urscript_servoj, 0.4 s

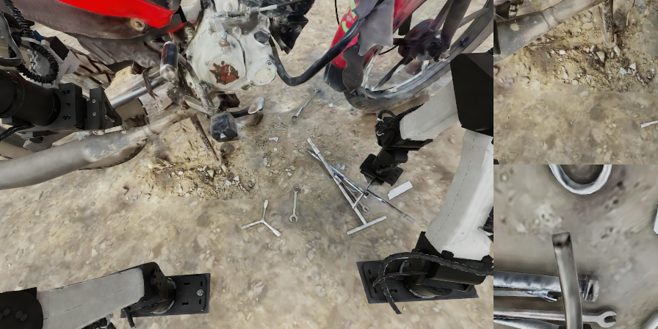R joints -11 126 53 -18 2 36, 294 -345 79, -1 -3 -100, -73 -68 3, 8. L joints 12 77 98 -83 5 12, 280 324 512, 48 1 -88, -2 -100 -2, 94. Camera -12 10 761, 53 9 -84, -5 -99 -13
servoj([-0.1975, 2.1922, 0.9202, -0.3076, 0.0306, 0.6209]) # right
rq_move(233) # right
servoj([0.2102, 1.3427, 1.7172, -1.4470, 0.0914, 0.2112]) # left
rq_move(0) # left

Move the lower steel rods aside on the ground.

servoj([-0.3545, 2.0061, 0.6354, -0.0934, 0.1067, 0.2763]) # right
rq_move(255) # right
